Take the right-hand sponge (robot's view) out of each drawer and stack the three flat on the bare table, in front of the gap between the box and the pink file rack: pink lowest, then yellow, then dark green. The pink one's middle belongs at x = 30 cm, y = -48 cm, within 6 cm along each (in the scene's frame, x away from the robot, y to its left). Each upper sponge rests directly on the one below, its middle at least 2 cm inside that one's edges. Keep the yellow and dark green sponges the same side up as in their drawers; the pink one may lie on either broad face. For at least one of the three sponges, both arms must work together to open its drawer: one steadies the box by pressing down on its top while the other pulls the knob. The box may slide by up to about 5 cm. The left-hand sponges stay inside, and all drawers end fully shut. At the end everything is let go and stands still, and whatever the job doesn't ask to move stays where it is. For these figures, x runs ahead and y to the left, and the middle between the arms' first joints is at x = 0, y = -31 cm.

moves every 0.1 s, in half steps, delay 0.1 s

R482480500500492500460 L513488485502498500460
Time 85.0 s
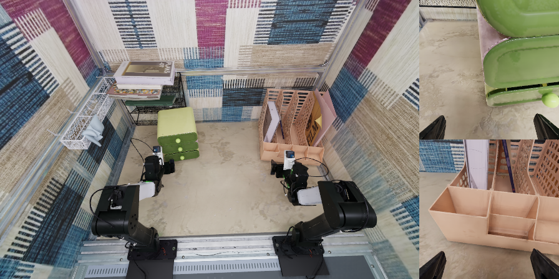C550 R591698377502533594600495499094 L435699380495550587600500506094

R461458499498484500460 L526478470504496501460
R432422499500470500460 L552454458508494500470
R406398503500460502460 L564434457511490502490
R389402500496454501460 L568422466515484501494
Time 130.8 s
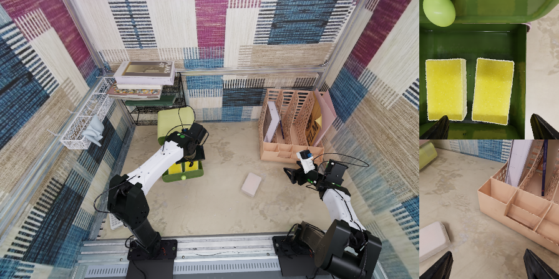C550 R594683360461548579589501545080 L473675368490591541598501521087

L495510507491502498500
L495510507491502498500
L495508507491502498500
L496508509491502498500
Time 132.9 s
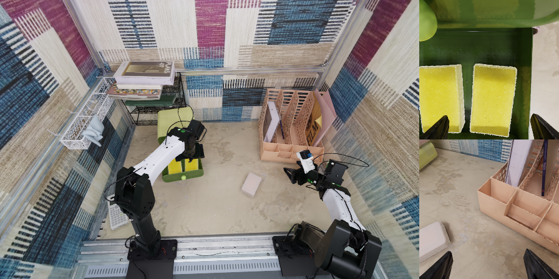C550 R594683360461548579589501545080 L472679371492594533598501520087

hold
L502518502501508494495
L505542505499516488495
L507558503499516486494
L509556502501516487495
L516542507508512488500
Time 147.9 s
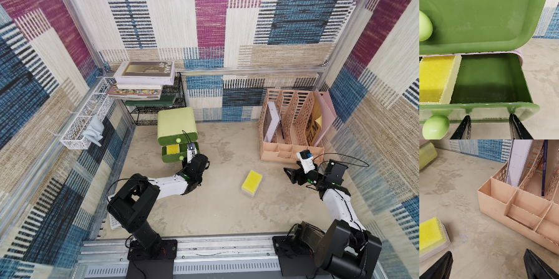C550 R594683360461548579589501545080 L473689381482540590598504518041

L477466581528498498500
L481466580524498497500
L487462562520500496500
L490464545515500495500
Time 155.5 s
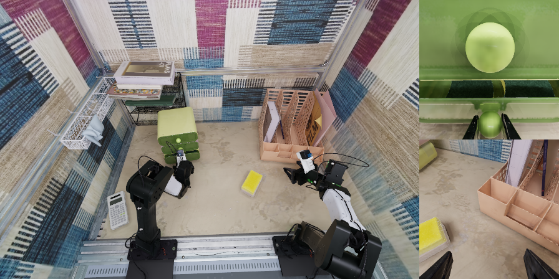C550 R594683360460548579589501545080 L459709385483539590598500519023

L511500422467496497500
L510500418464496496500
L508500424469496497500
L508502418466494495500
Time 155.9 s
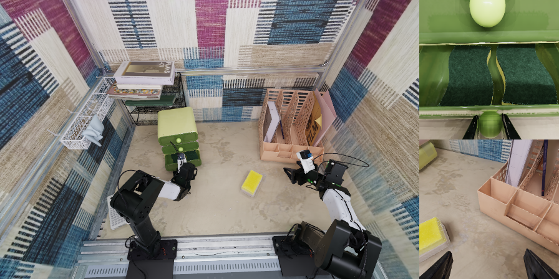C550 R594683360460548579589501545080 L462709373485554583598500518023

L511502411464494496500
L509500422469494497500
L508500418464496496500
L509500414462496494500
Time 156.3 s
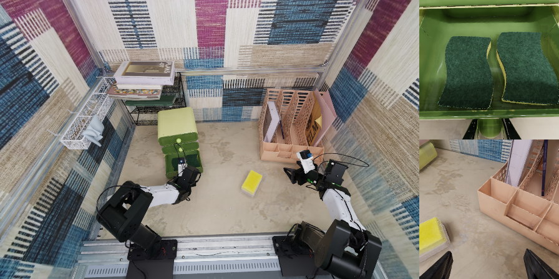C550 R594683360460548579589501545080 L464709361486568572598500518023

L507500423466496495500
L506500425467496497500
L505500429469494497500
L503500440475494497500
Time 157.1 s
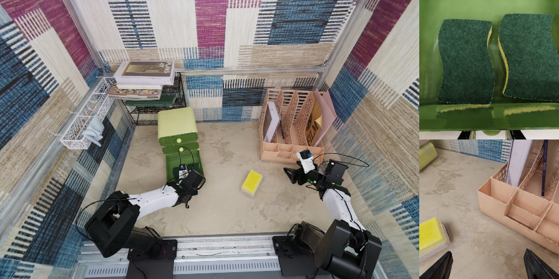C550 R594683360460548579589501545080 L467709347489581557598500520037

L497494488
L498492492
L497492495
L499462496
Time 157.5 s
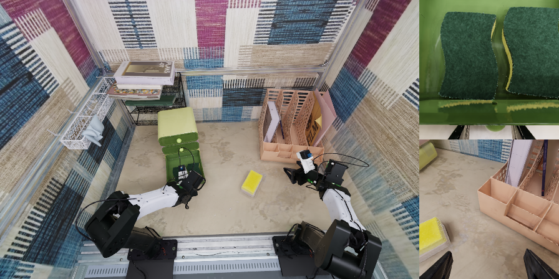C550 R594683360461548579589501545080 L467710346488582556598500521044

L499432496
L509388504496502501500
L518362506490502500500
L516398525482502502540
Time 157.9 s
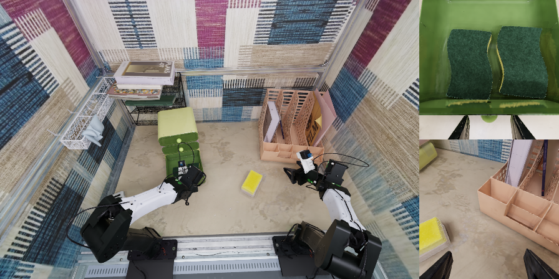C550 R594683360461548579589501545080 L469699348490582557598498521044

L506450538473502506540
L497502542465502510524
L494528544465504510505
L502524545472508504500
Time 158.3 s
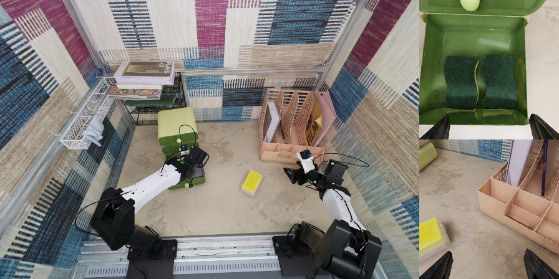C550 R594683360461548579589501545080 L472689358490586550597498523086

L503518542480508502500
L506516536484508502500
L506512525486508503500
L502510516488508503500
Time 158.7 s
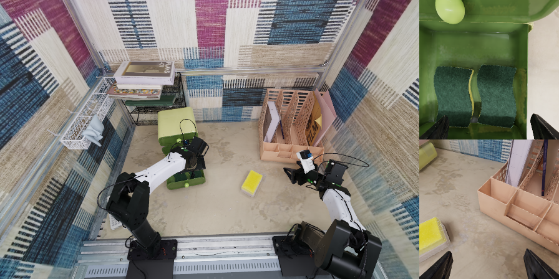C550 R594683360461548579589501545080 L473693367491590542597499523087

L496510511488506503500
L494510508488506503500
L494510508490504502500
L495510505490504502500
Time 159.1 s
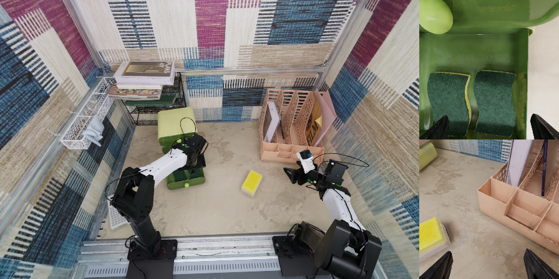C550 R594683360461548579589501545080 L473696370492592539598499522087

L495510505490504502500
L497508507490504502500
L497504503493504504500
L498500498495506503500
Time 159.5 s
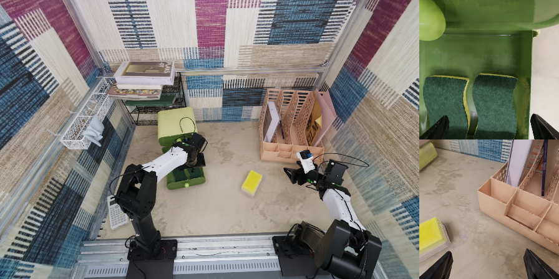C550 R594683360461548579589501545080 L473698371493593536597499522087

L497496495495506503500
L497496495495504503500
L495496495495504503500
L495496495495504505500
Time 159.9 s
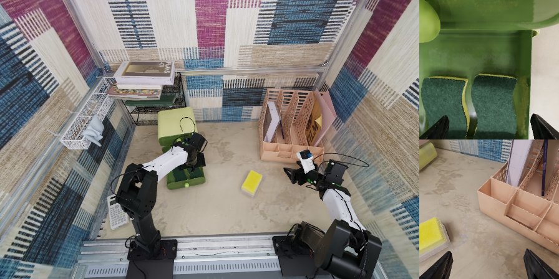C550 R594683360461548579589501545080 L473698372493593535598499521087

L495496495497502505500
L495494495497502505500
L495494495497502505500
L495496495497502505500
L495496495497502505500
L495494497497502505500
L495494495497502505500
L495494497497502505500
L495496495497502505500
L495494495497502505500
L495494495497502505500
L495494495497502505500
L495496495497502505500
L495494495497502505500
L495496497497502505500
L495494497
L498496498
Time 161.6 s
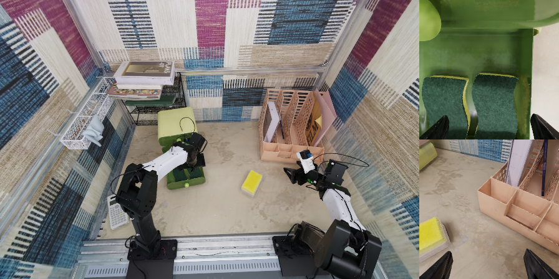C550 R594683360461548579589501545080 L473698371493594535598499521087

L495496497
L497496497
L503522497497500497495
L509546496498496490495
L509564494498496490494
L506572492494496491494
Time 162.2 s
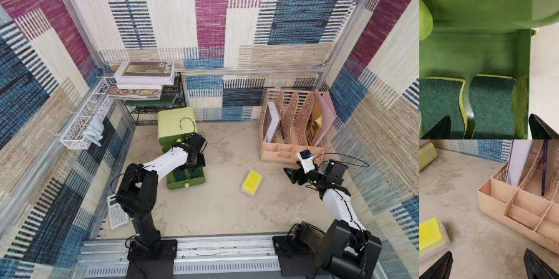C550 R594683360461548579589501545080 L474702371496594535598497522082

L506564499497496495494
L505556503501498496495
L498552500
L493552497
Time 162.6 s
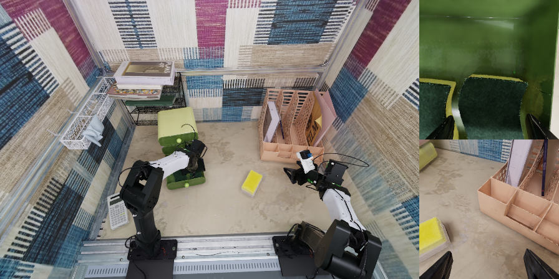C550 R594683360461548579589501545080 L474711371497594533597495522075

L492542500
L494534499
L498522498498500498495
L498520492496500499495
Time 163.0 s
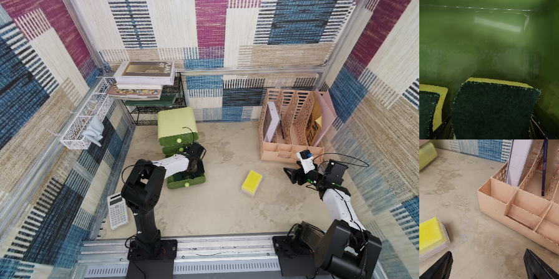C550 R594683360461548579589501545080 L473715371497593535597494524074

L499522488494502501494
L499520486494502501494
L499522486494502501494
L498522484492502502494
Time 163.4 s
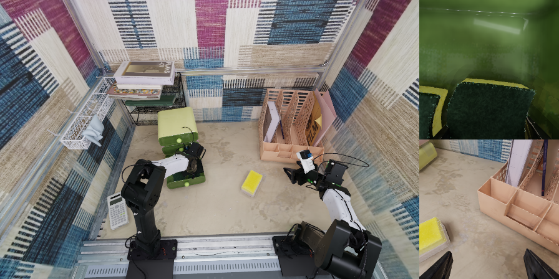C550 R594683360461548579589501545080 L473715372497593537597493524066

L498522484492502502494
L498522482492502502494
L498520482492502502495
L498520482492502502495
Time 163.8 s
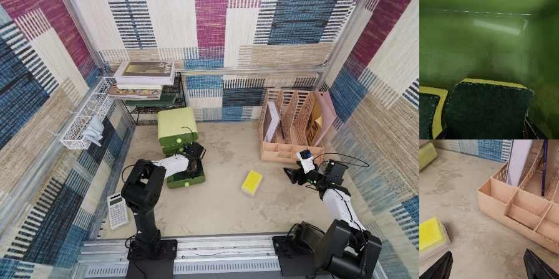C550 R594683360461548579589501545080 L473715372497593537597493524062

L497492486497502503507
L496464493499502504500
L497428495503502503500
L498392498507502505500
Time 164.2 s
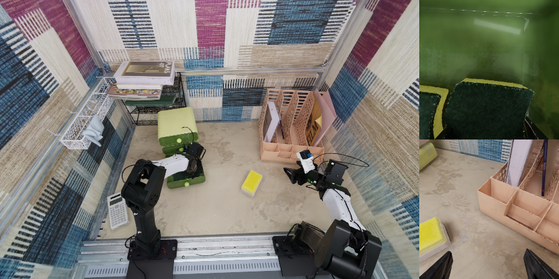C550 R594683360461548579589501545080 L473714372497593536597494524062

L503364503511500504500
L504358501511500504500
L522378489504500507500
L534400480498500509500
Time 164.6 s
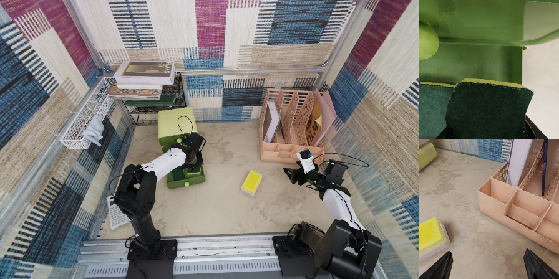C550 R594683360461548579589501545080 L475695375499591542597490523062

L554438467494508510500
L563470459490514510500
L565502453487520513500
L568512454487522513500
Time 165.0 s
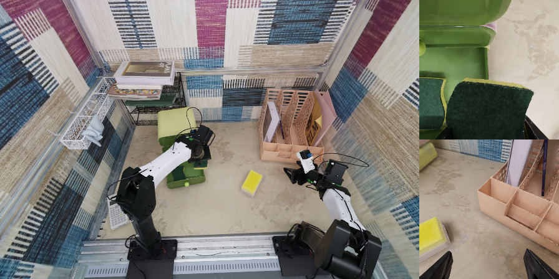C550 R594683360461548579589501545080 L486683373502590544598490516062

L571506460490522512500
L576500463494524510500
L555498473497518507500
L555502471495518507500
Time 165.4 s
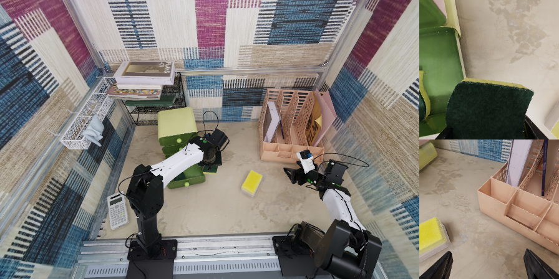C550 R594683360461548579589501545080 L499685367504592539600494504062

L559506470496520509500
L577506466496526509500
L562508468495522507500
L559512470495522507500
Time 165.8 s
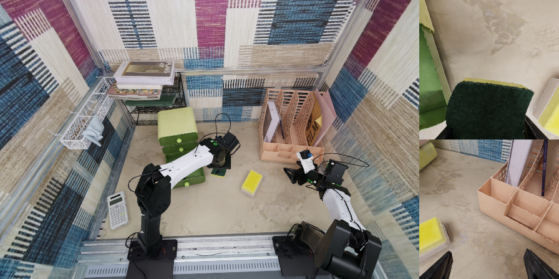C550 R594683360461548579589501545080 L510686363507592537600495494062

L559514470495522507500
L575518467497526507500
L564516467497524507500
L562520466495524505500
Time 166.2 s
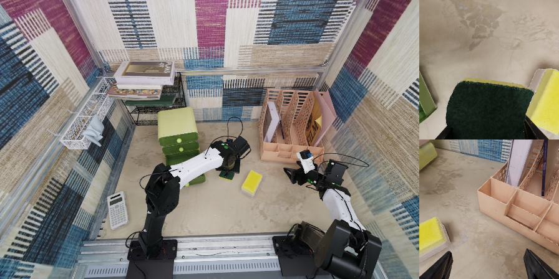C550 R594683360461548579589501545080 L521688360510593536599496483062

L563520470495524505500
L575524469497528505500
L562522468497524505500
L560524466495524505500
